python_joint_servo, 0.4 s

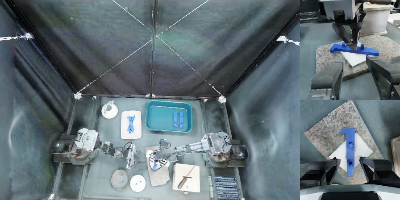R joints 9 18 8 0 62 125, -75 -49 59, 0 0 -100, -42 -91 0, 42. L joints -7 23 57 0 -70 1, -60 34 70, -14 -97 -18, -99 14 0, 34. Camera -219 19 1258, 45 -1 -89, 2 -100 2
right.servo_j([0.151, 0.321, 0.143, 0.000, 1.088, 2.176])
right.gripper.move(0.042)
left.servo_j([-0.125, 0.405, 0.993, -0.001, -1.228, 0.010])
left.gripper.move(0.034)

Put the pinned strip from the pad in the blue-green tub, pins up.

right.servo_j([0.150, 0.344, 0.157, 0.000, 1.059, 2.176])
right.gripper.move(0.040)
